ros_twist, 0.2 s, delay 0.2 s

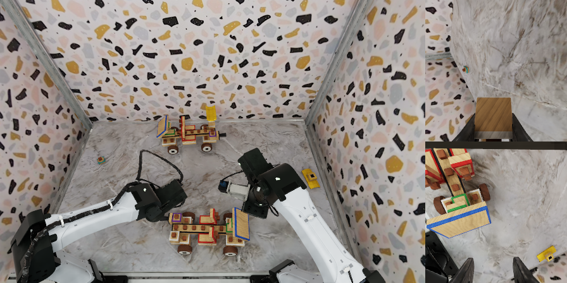R 194 -206 224, 24 11 -97, 93 -31 19, 45. L 265 146 151, 63 38 -68, -53 -42 -73, 31. Camera -118 -107 907, 63 2 -77, 0 -100 -3

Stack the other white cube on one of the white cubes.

right_twist: {linear: {x: 0.000, y: 0.000, z: 0.000}, angular: {x: 0.00, y: 0.00, z: 0.00}}
right_gripper: {position: 0.045}
left_twist: {linear: {x: -0.070, y: -0.072, z: 0.019}, angular: {x: 0.63, y: 0.35, z: -1.14}}
left_gripper: {position: 0.000}
